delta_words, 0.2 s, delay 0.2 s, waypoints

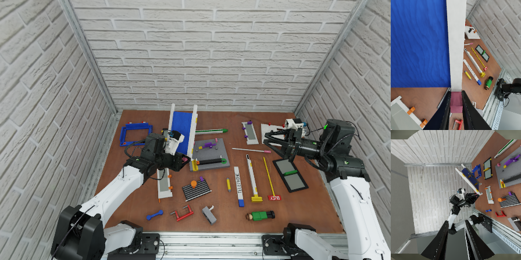R 246 515 372, -89 17 42, 14 99 -10, 27. L -33 710 407, 70 59 40, 70 -47 -54, 16. Camera 897, 1 78 62, 100 -1 0

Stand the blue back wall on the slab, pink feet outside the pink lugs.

R left 14 up 14 near 24 tipnear 4 ccw 9 tipleft 8 close 1 L right 64 up 58 near 2 tipaway 14 cw 12 tipright 13 close 16
